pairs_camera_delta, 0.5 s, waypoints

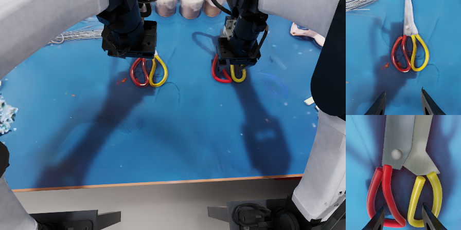R 162 -135 630, -3 39 92, 100 -5 5, 50. L -85 -139 504, -2 15 99, 100 5 1, 47. Camera 543, 3 -38 -93

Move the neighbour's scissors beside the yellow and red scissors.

R: position x=-1 y=+0 z=+2 rotation rx=+0.3 ry=-0.3 rz=+0.0 grip=+1 | L: position x=+1 y=+0 z=+1 rotation rx=+0.1 ry=+0.2 rz=-0.1 grip=+1
